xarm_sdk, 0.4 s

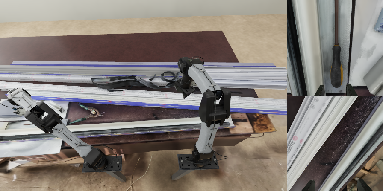R 360 -207 220, 0 0 -100, -86 -51 0, 56. L 285 693 114, -2 13 -99, 100 4 -2, 30. Camera -155 20 974, 56 1 -83, -2 -100 -2
right.set_servo_cartesian([360.3, -207.2, 220.0, -179.8, 0.1, -59.5])
right.set_gripper_position(515)
left.set_servo_cartesian([284.8, 692.6, 114.5, -178.9, -7.3, 92.3])
left.set_gripper_position(278)

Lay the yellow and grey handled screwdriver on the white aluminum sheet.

right.set_servo_cartesian([360.3, -207.3, 219.9, -179.8, 0.1, -59.5])
left.set_servo_cartesian([285.7, 692.9, 125.0, -179.8, -8.1, 92.4])
left.set_gripper_position(271)
